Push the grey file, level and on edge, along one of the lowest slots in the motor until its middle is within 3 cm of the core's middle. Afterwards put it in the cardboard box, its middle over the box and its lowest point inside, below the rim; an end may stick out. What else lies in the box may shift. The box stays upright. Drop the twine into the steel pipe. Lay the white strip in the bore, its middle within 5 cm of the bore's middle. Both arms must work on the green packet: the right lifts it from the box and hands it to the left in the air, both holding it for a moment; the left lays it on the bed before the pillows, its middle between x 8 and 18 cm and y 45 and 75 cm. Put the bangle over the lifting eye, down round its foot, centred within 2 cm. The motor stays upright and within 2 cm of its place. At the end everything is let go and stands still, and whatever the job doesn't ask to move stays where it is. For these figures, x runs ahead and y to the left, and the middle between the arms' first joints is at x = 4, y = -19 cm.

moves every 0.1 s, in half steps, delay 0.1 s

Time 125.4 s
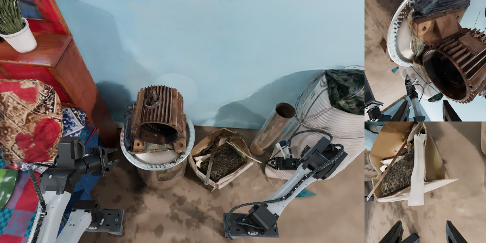C559 R623779353440571535579557521053 L447701331553564555488441580041

R490490508506504511500
R493494505503502507500
R497496503
hold
hold
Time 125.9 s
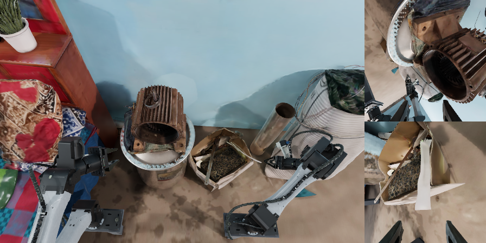C559 R622777354437567538577561521053 L447701331553564555488441580041

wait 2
R496506501
R489512504
R476526507501502496500
R465540511501502494500
R453548516499502494500
R459550528502502492500
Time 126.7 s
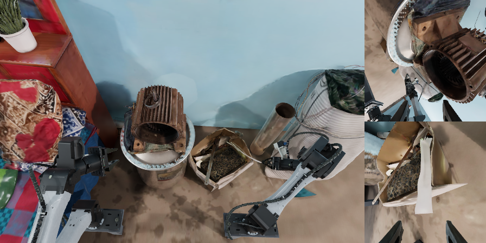C559 R617781355437568537577560521053 L447701331553564555488441580041

R469546530504504493500
R476542525503504497500
R486530517503506497500
R491520514
R494512509500504498460
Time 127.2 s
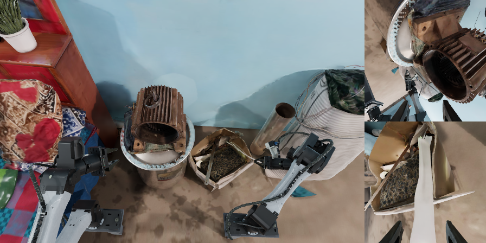C559 R612788358439569538579558521053 L447701331553564555488441580041

R496508507500502498460
R495506503500502500479
R497506503500502498489
R497506503500500498489
R497506503500500498489
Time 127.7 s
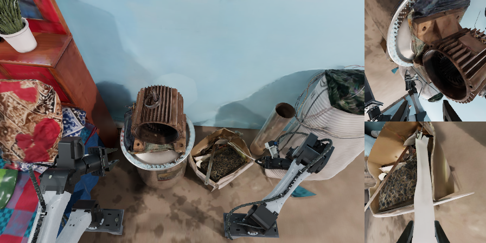C559 R612788359439569539579558520026 L447701331553564555488441580041

R500502498503498497490
R506498493506498493490
R515488481509492488490
R525478471515488481490
R537462461521482472490
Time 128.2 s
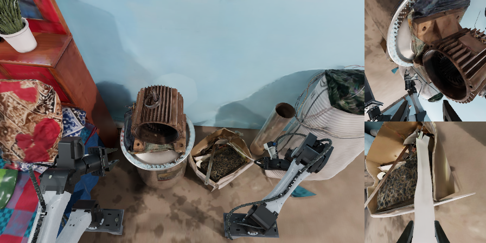C559 R612788356440569540580555524026 L447701331553564555488441580041

R549450454524478466490
R555444455525472461490
R557444457528470457490
R546442461528470457490
R538440465530470457490
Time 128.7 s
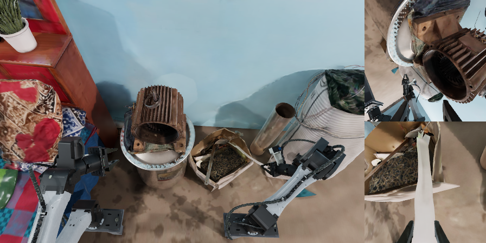C559 R619781349448573545584536540025 L447701331553564555488441580041

R529436478532470458490
R527432490534470456490
R513422497527476461490
R503412503520482467490
R485396503505496479490
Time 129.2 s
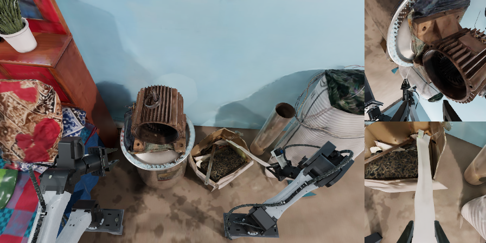C559 R620767346456574551582510556025 L447701331553564555488441580041

R469388499492506488490
R445384490480516498490
R433388479470524506490
R430402466465530511490
R429414458464532513490
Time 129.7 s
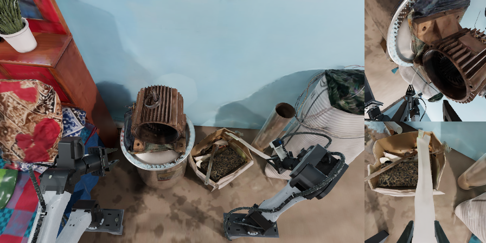C559 R610746347461577550585510551025 L447701331553564555488441580041

R433430450464534513490
R436440447465534511490
R439446443468534507490
R442450440470532506490
R442456436472534504490
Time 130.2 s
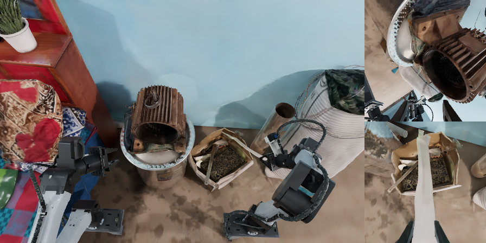C559 R596732339464582543592523532025 L447701331553564555488441580041

R445460433472534504490
R444468428472534504490
R447472427475534503490
R443478432473530500490
R442482436474526498490
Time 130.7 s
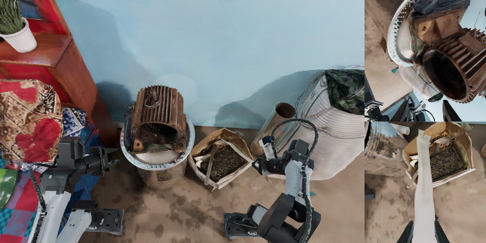C559 R582724328467586538594529516025 L447701331553564555488441580041

R438486447472518496490
R437490451471512494490
R436490457472506490490
R441484460476504487490
R446474466484504482490
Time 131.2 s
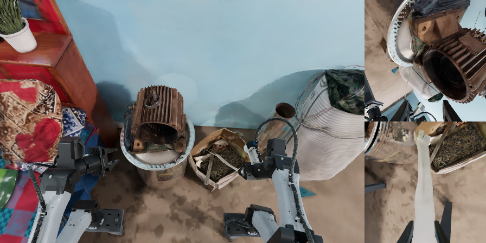C559 R565723318466592520594531515025 L447701331553564555488441580041

R452466469490504479490
R454464465495506478490
R459464462498506479490
R464462459502508480490
R466460458508508481490
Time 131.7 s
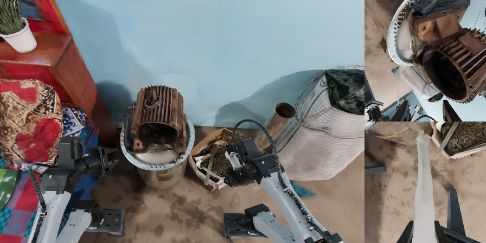C559 R552719309473596509594525523025 L447701331553564555488441580041

R471458455512508482490
R475456454516510485490
R483452455519512490490
R487450456522512495490
R487448458526510502490
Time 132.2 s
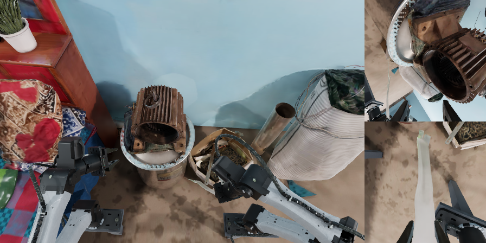C559 R543713294479598508593517533025 L447701331553564555488441580041

R484448462528508504490
R476450468531508509490
R467450474534508514490
R456452478536506520490
R447452480536506524490
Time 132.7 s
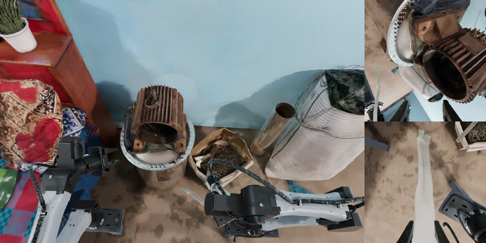C559 R537706279476596515588514546025 L447701331553564555488441580041

R443452481534506530490
R437448480533506536490
R430446484534510540490
R424444491535512545490
R417444506541518546490
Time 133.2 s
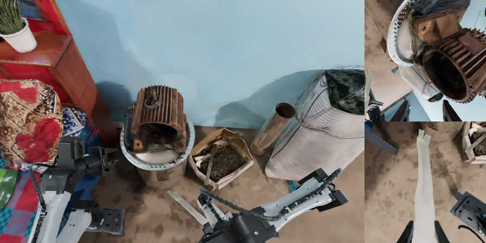C559 R528704269469591528583512554025 L447701331553564555488441580041

R413444515545522547490
R410446529548528541490
R411446540549530538490
R416452555551534530490
R424458567551536521490
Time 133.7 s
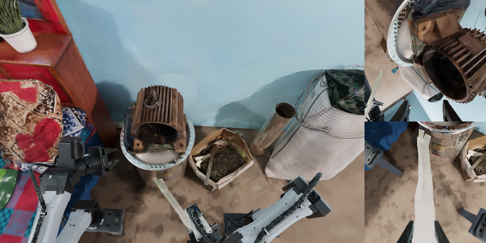C559 R514702268464577552588508547025 L447701331553564555488441580041

R429466581550538513490
R434470586552536507490
R443472584550530505490
R453472576547524502490
R462468567542518503490
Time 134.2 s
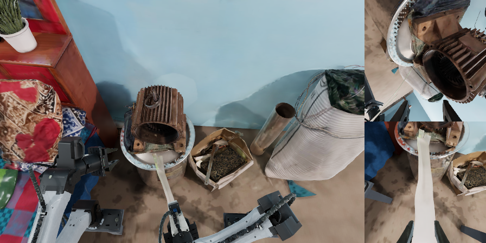C559 R501706279482564574596496527025 L447701331553564555488441580041

R474462552536510506490
R480462545532506505490
R483462541530504505490
R479466540530506505490
R481468541528504502490
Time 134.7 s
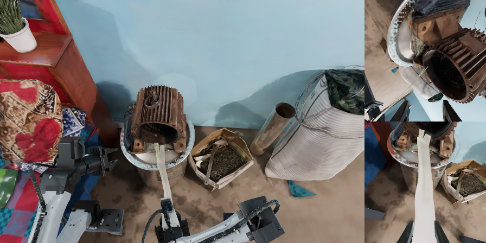C559 R498708284489557581598491519025 L447701331553564555488441580041

R484466537526504502490
R484464535526502504490
R482462535526502504490
R484466535526502502490
R487464530524500503490
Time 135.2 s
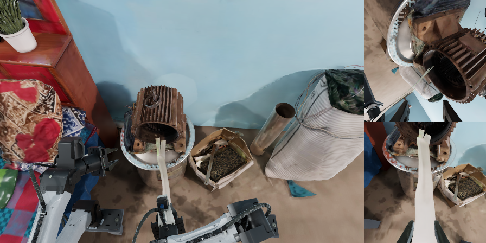C559 R496709287494553585598488514025 L447701331553564555488441580041

R490462525522498503490
R493458521520496504490
R491458521520496504490
R491460521520496504490
R491460521518496504490
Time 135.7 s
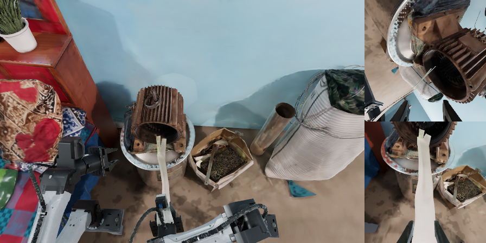C559 R495709288495551586598488513025 L447701331553564555488441580041

R494464519518496504490
R495472513514496503490
R496480507510496502490
R497486503505498503490
R498490502
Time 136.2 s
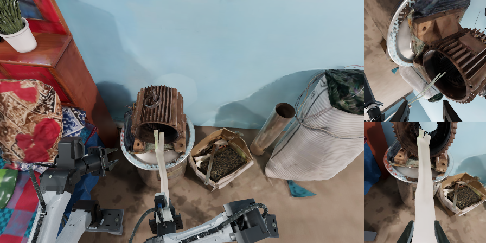C559 R495705291493545589598487514025 L447701331553564555488441580041

R498494500
hold
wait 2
R497500503
R492500508497504503490
R481500522497506505490
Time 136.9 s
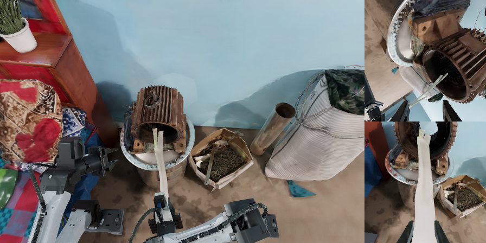C559 R494704292493544589599489513025 L447701331553564555488441580041

R470500532496510507490
R461506545497512503490
R456514552498512502490
R458524562499510496490
R460528569499508494490
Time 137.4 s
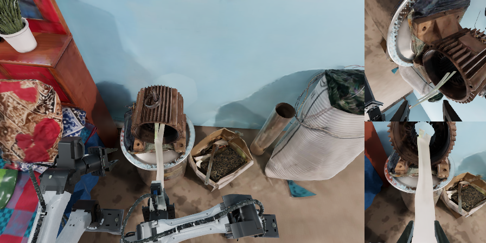C559 R489702301499546589600495504025 L447701331553564555488441580041

R467528575499504494490
R469528577501502496490
R472532580
R474534580501498494490
R478536581499496494490
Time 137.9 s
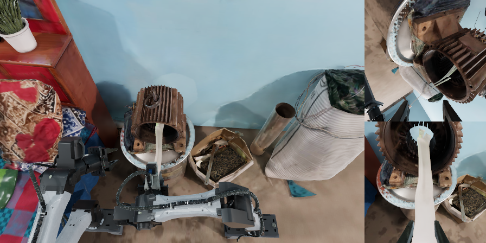C559 R486705318506546588600493497025 L447701331553564555488441580041

R476530581
R477532577498496498490
R476530572
R476532564498494502490
R477544558498492502490
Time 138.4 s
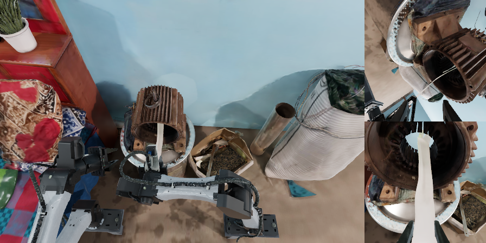C559 R485707334509545589599491495025 L447701331553564555488441580041

R479550551496492501490
R477552546494492501490
R475552538493492503490
R477560530493492503490
R478562516494492501490
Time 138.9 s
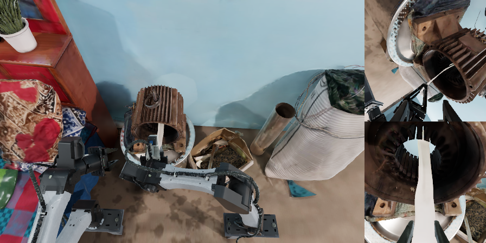C559 R485710344509544589599492494025 L447701331553564555488441580041

R480558508494492501490
R479548503493492503490
R482542500493492503490
R484538500493494503490
R486538499494494501490
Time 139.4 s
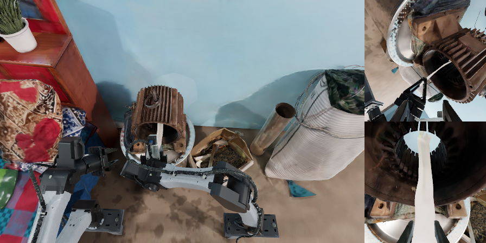C559 R484713345508544589600491496025 L447701331553564555488441580041

R486536499494494501490
R486536499494494501490
R488532499494496501532
R492522500496498501531
R494508501498498502521
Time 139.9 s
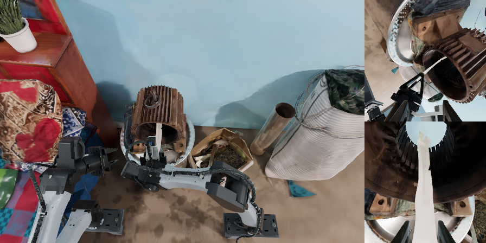C559 R483718345506547588600491498055 L447701331553564555488441580041

R498500500
hold
hold
R502492492
R501488486
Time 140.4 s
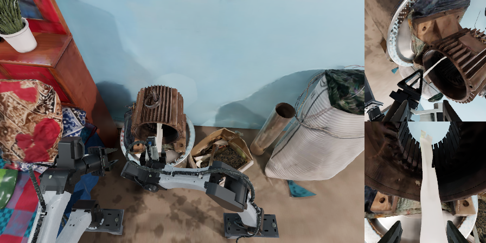C559 R483718345505547588600491499055 L447701331553564555488441580041

R500478471
R501468457
R498452442
R498434436503502505500
R508420438507504508500
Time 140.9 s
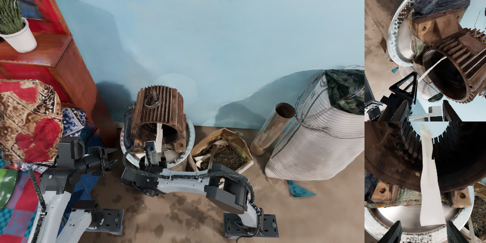C559 R482718337505550587599489501055 L447701331553564555488441580041

R517412440507506506500
R525406444509506506500
R525404444509506504500
R525422462509506504500
R522438482509506504500
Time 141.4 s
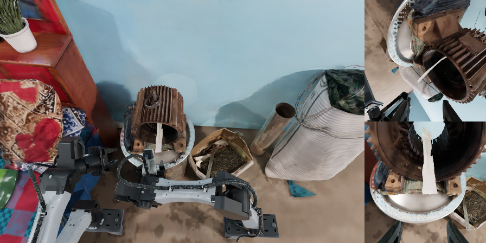C559 R483709325505550586600490500055 L447701331553564555488441580041

R521454497510506502500
R516456502509504504500
R510456502509504504500
R508456502509502506500
R506460501509502506500
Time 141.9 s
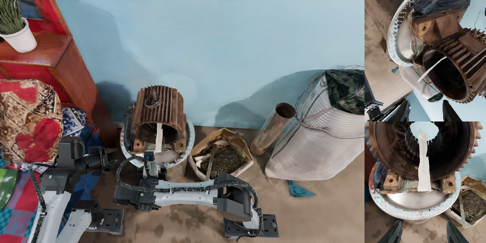C559 R484707325507549587599490498055 L447701331553564555488441580041

R504470501507500504500
R500486500
R497500497
R497506497
R497506497
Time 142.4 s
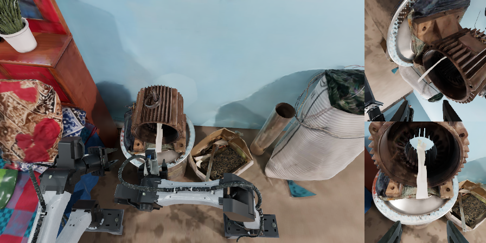C559 R485702325506546589600492498055 L447701331553564555488441580041

R498506500
R498506502
R498506500
R498506500
R498506500
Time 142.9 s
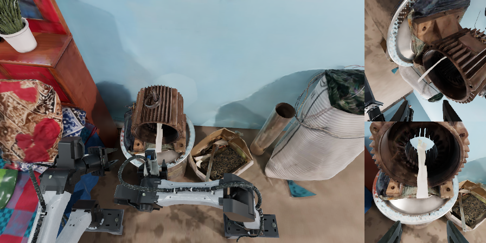C559 R485702325506546589600492498055 L447701331553564555488441580041

R498506500
R498506500
R498506500
R498506500
R498506500
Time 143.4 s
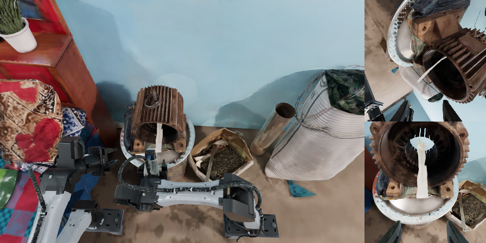C559 R485702325506546589600492498055 L447701331553564555488441580041

R500506500
R500504500
hold
hold
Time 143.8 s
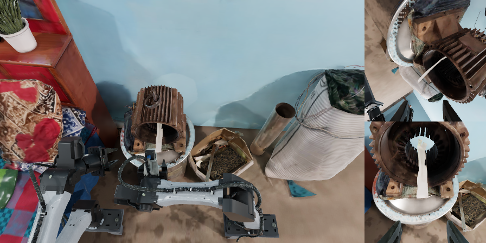C559 R485702325506546588600492498055 L447701331553564555488441580041

done
